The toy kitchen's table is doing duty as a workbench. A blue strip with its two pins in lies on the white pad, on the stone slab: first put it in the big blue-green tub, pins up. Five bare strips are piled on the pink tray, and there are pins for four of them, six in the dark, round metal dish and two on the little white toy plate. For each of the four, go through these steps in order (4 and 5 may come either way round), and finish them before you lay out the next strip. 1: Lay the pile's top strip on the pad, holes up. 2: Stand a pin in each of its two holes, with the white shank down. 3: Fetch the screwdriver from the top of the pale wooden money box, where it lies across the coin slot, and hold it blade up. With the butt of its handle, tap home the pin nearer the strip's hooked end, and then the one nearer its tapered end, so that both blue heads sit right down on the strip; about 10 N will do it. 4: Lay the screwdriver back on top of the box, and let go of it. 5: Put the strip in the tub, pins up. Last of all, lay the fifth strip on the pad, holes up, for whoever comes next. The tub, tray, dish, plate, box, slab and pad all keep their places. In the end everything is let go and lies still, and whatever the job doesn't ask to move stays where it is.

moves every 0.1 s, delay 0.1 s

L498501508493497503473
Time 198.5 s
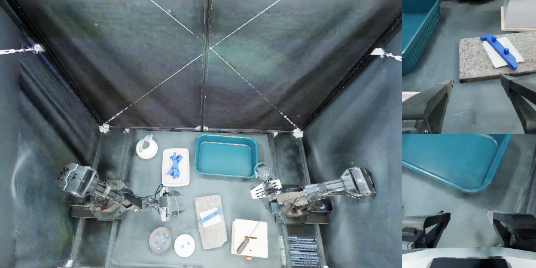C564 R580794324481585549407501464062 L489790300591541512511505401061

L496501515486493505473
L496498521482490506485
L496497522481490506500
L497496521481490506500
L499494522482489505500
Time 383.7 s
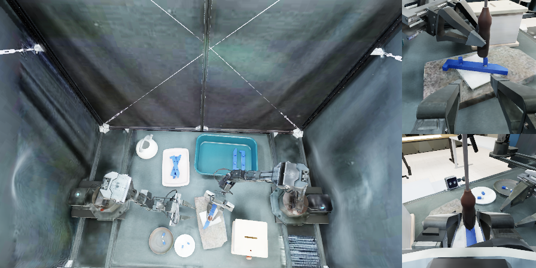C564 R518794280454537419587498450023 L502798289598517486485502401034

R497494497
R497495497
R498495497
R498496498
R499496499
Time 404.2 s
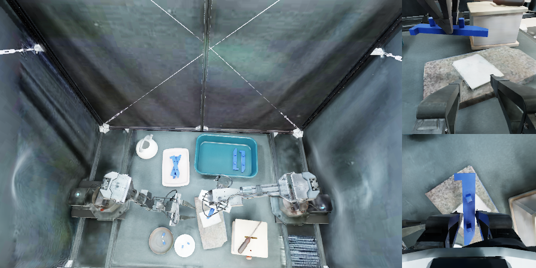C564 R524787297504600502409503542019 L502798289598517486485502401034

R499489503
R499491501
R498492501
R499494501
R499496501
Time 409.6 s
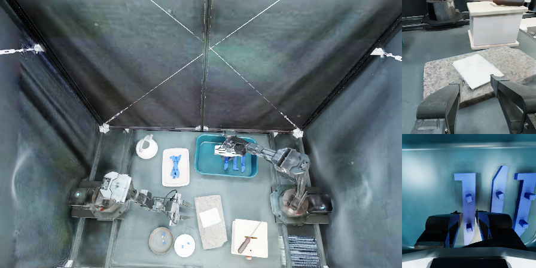C564 R545813364501600501400501507019 L502798289598517486485502401034

R499504500
hold
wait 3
R500501499500500499514
R499500499500500499512
R499500500500500500510
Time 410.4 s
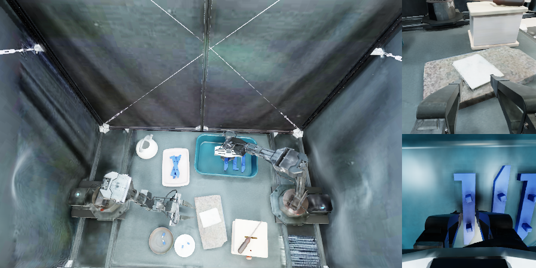C564 R545815363502600500400502507029 L502798289598517486485502401034

R498498500
R498499500
R498499500
R498479500
R498460500
R497444498501500501516
R498438496501500502516
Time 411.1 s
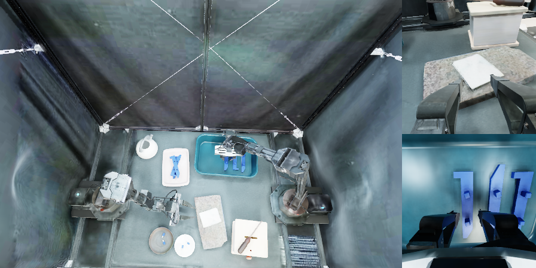C564 R545806363503600499400503507037 L502798289598517486485502401034

R499440487501500502510
R500443480
R499462484
R499479492
R500490500
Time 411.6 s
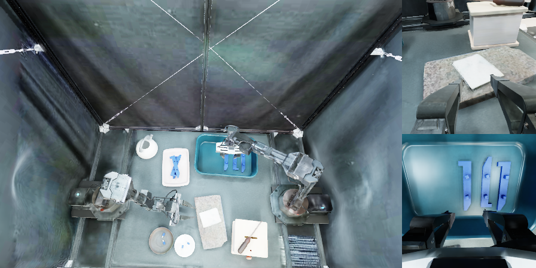C564 R545789357502600499400502506046 L502798289598517486485502401034

R499492501
R499492502
R499492502
R499494501
R500497501
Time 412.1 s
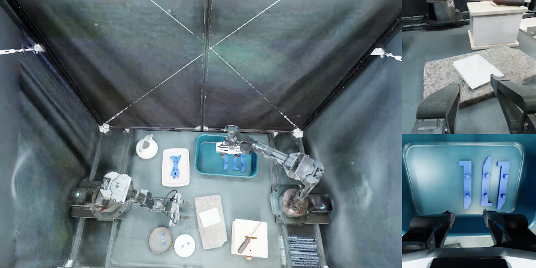C564 R545788357501600500400501506046 L502798289598517486485502401034

R500498501
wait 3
R500500499
R497499494500501500500
R493498487501502501500
R488498477501503502500
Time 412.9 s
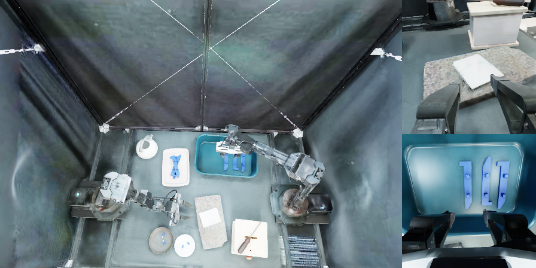C564 R544786357500600501400500510046 L502798289598517486485502401034

R484498467501503502500
R484500458500503502500
R484500452499504503500
R484499446499505504500
R486499441498507504500
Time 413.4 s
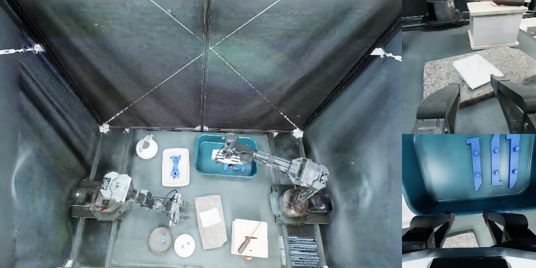C564 R536783340494600502402494519046 L502798289598517486485502401034

R488499436497507504500
R492499433496507504500
R496500430496507504500
R501500428495507504500
R505500427494507504500
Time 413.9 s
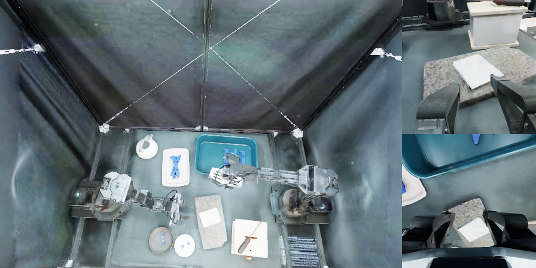C564 R531780311485599499407486534046 L502798289598517486485502401034

R510501428493508503500
R515501430492508502500
R520502433492507501500
R524503436491507500500
R527504440491507499500
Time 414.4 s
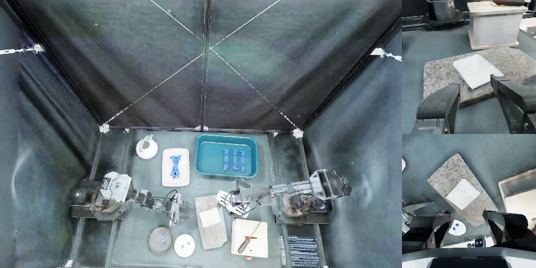C564 R536776281477597490415485551046 L502798289598517486485502401034

R529504445491506499500
R531505451492506498500
R531507456492505497500
R530508462493504497500
R529508467494504496500
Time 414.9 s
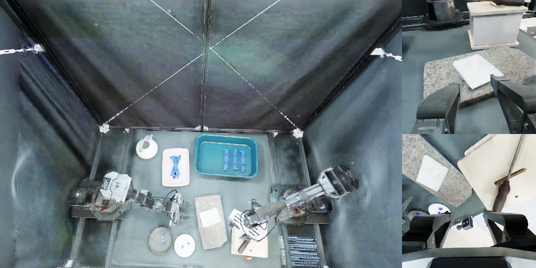C564 R547773260474594478422493562046 L502798289598517486485502401034

R526508473495503496500
R523509478496502496500
R518510485498501496500
R513511491500500496500
R509512495501499496500
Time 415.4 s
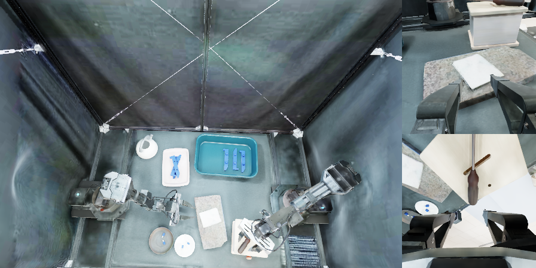C564 R554772251474593473425499566046 L502798289598517486485502401034

R507513498501499497500
R506513500502499497500
R505512500502499497500
R505512499502499497500
R505512499502499497500
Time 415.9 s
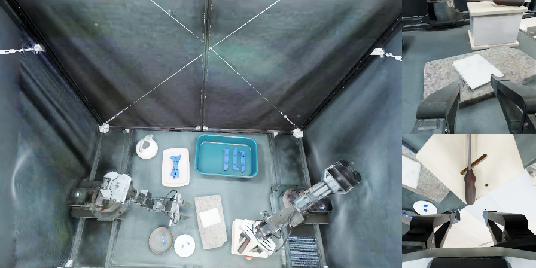C564 R555773251474593472425499566046 L502798289598517486485502401034

R504511499502499497500
R502508500
R501505500
R501502500
R500501500
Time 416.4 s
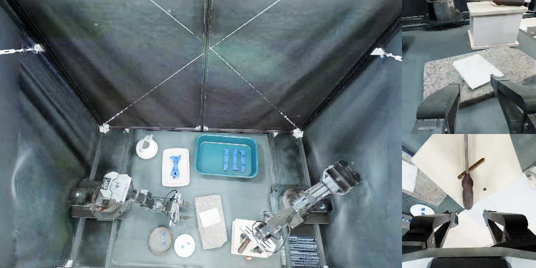C564 R556775251477594473425500566046 L502798289598517486485502401034

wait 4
L496497510495496505500
L492495520490492511500
L490491528487489514500
L489490530486488514500
L488491529486487513500
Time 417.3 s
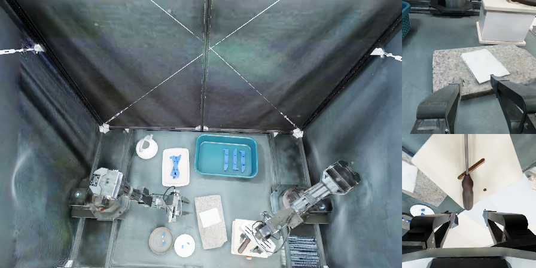C564 R556775251477594474425500566046 L499796297595529493497485401034

L488492528486487513500
L488493528487486513500
L488494528487486512500
L488495527487485512500
L489495528487485511500
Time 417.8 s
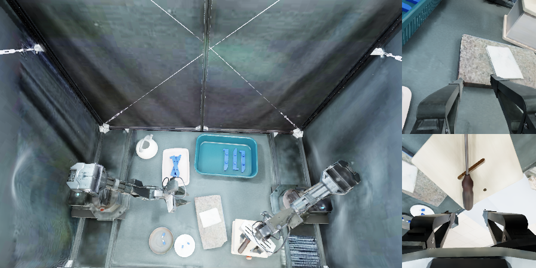C564 R556775251477594474425500566046 L493795309588548504523466409034

L491494527487485511500
L493493527487485510500
L494494526488484510500
L494495526489484510500
L494495524489484510500
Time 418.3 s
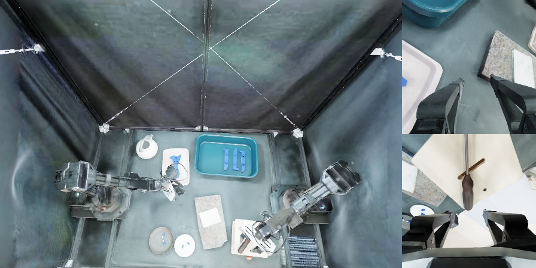C564 R556775251477594474425500566046 L487795320575564513551455427034

L494496524488484510500
L495496524488483510500
L495496524489483510500
L495497524492484510500
L495498524492485511500
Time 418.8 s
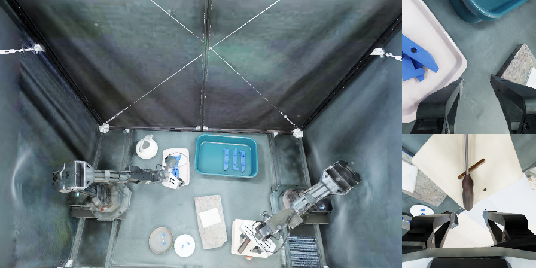C564 R556775251477594474425500566046 L482796329559579517575453454034

L495500523491485512500
L494503522490484512500
L495503521490483512500
L495503521490483512500
L495504520491484513500
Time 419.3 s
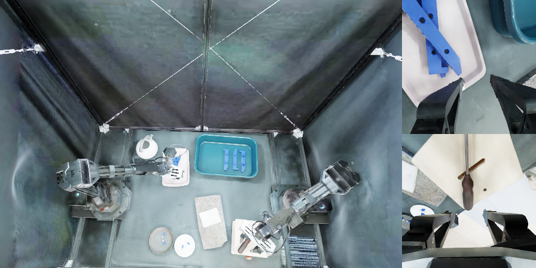C564 R556775251477594474425500566046 L478797338539591516591464482034

L494505520491484513500
L494505520491484513500
L495504521491483513500
L498502514495489509500
L498501513496491508500
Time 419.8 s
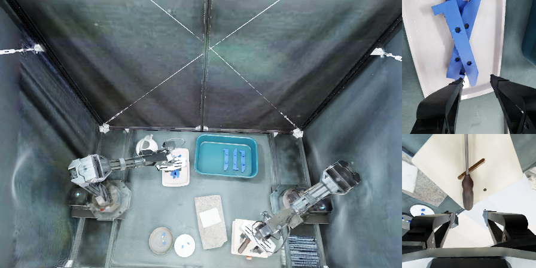C564 R556775251477594474425500566046 L474800345518598510598481509034

L498502512495491508500
L498502513495490508500
L500500510497493505500
L500500508498494504500
L500500508498494504500
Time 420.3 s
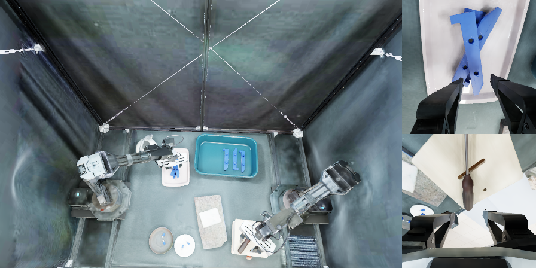C564 R556775251477594474425500566046 L473801348507600505597492521034

L499500510497493505500
L499500510497493505500
L498500510497493505500
L500499507498496503500
L501497505
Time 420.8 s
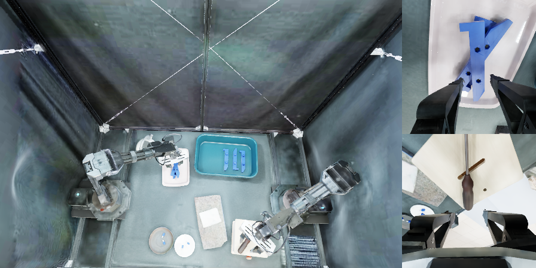C564 R556775251477594474425500566046 L472803351499600500595500530034

L502497503
L502497502
L502497502
L502497502
L502498502
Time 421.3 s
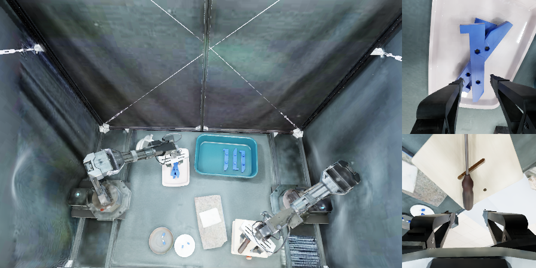C564 R556775251477594474425500566046 L472802351500600500595500530034

hold
hold
hold
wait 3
L500505501
L499509502
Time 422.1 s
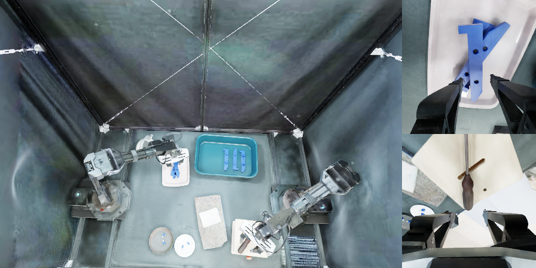C564 R556775251477594474425500566046 L472802351500600500595500530034

L499510502
L498511501
L497512499
L496512498
L495512498
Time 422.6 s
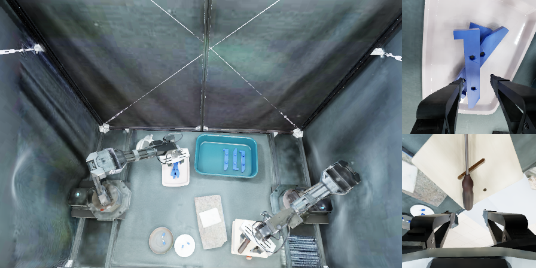C564 R556775251477594474425500566046 L473805353501600501595499531034

L496510498
L496508498
L495505498
L495504498
L496503498
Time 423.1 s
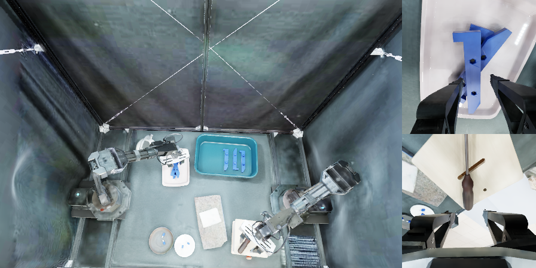C564 R556775251477594474425500566046 L473807353501600501595499531034

L496503497
L497503498
L498502499
hold
hold
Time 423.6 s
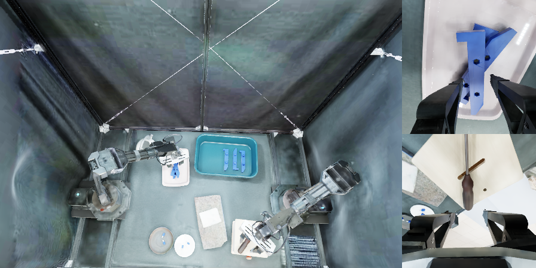C564 R556775251477594474425500566046 L472808352500600500595500531034

hold
L500500499500500501466
L500500500500500501466
L500500500500500500480
L501499500500500500482
L500500500500500500482
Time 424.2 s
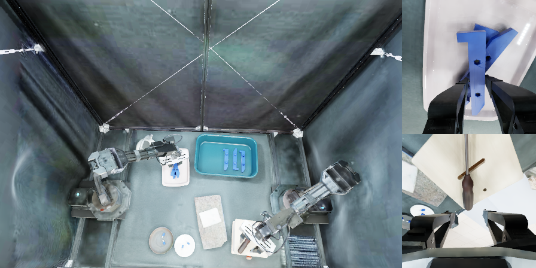C564 R556775251477594474425500566046 L472808352499600501595501530019

L501500500500500500482
L501493500
L501485500
L502479501
L504474502
L511476489502504497490
L516480475502508497490
